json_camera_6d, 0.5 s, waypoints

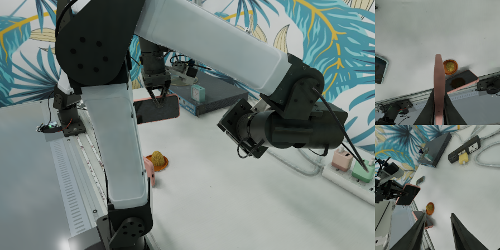R 101 8 526, -18 1 98, 72 68 13, 46. L -80 -65 668, 7 87 48, 27 45 -85, 12. Camera 432, 0 -88 -48
{"right": {"position": [0.101, 0.008, 0.526], "rotation": [0.671, -0.729, 0.135, 0.718, 0.684, 0.126], "gripper": 0.046}, "left": {"position": [-0.080, -0.065, 0.668], "rotation": [0.961, -0.189, 0.200, 0.266, 0.449, -0.853], "gripper": 0.012}}

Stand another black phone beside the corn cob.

{"right": {"position": [0.101, 0.008, 0.526], "rotation": [0.671, -0.729, 0.135, 0.718, 0.685, 0.126], "gripper": 0.045}, "left": {"position": [-0.097, -0.064, 0.671], "rotation": [0.966, -0.129, 0.224, 0.259, 0.475, -0.841], "gripper": 0.000}}
